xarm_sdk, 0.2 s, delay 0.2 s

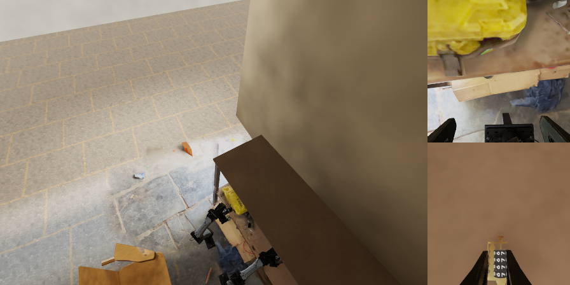R 442 -238 320, 58 -40 -71, -56 -83 0, 21. L 190 263 367, 49 -1 -87, -1 -100 0, 92. Camera -125 -211 2218, 24 55 -80, 92 -40 0
right.set_servo_cartesian([442.1, -237.9, 320.1, 179.6, -44.8, -33.9])
right.set_gripper_position(190)
left.set_servo_cartesian([190.4, 262.5, 367.1, 179.7, -29.7, -0.2])
left.set_gripper_position(850)

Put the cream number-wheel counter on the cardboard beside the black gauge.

right.set_servo_cartesian([429.2, -235.5, 357.2, 178.4, -43.9, -33.4])
right.set_gripper_position(94)
